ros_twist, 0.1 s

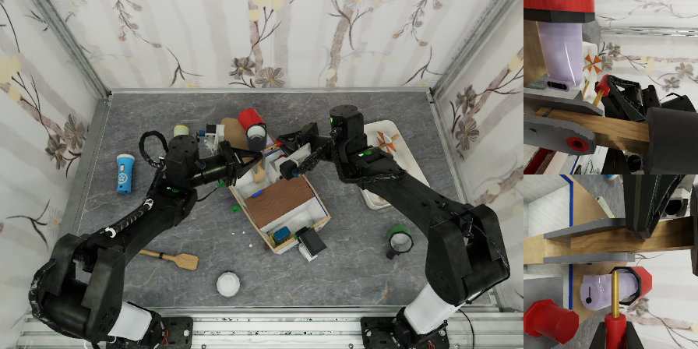R 432 -19 181, 42 79 -45, 44 26 86, 16. L 377 47 207, 42 -89 -18, 7 -16 98, 0. Camera 2 36 858, 45 0 -89, 0 -100 0

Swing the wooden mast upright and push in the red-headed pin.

right_twist: {linear: {x: -0.014, y: 0.016, z: 0.002}, angular: {x: 0.00, y: 0.00, z: 0.03}}
right_gripper: {position: 0.000}
left_twist: {linear: {x: 0.000, y: 0.000, z: 0.000}, angular: {x: 0.00, y: 0.00, z: 0.00}}
left_gripper: {position: 0.000}
